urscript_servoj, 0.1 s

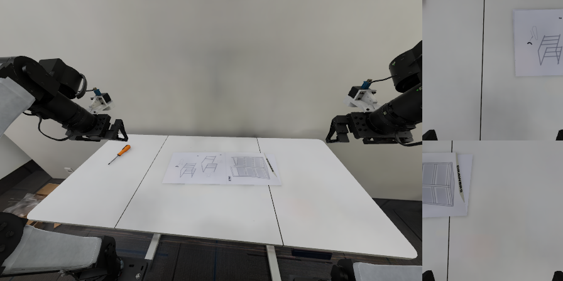R joints -12 77 99 -83 -5 -11, 282 -356 311, 48 -1 -88, -1 -100 1, 95. L joints 14 77 97 -83 7 11, 276 355 304, 46 -2 -89, 1 -100 3, 95. Camera -65 -14 567, 79 10 -61, 9 -100 -4
servoj([-0.2161, 1.3498, 1.7192, -1.4439, -0.0924, -0.1922]) # right
rq_move(0) # right
servoj([0.2405, 1.3450, 1.6871, -1.4520, 0.1289, 0.1848]) # left
rq_move(0) # left

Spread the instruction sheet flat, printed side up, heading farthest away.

servoj([0.2054, 1.3374, 1.6483, -1.4030, 0.1316, 0.1857]) # left
rq_move(109) # left
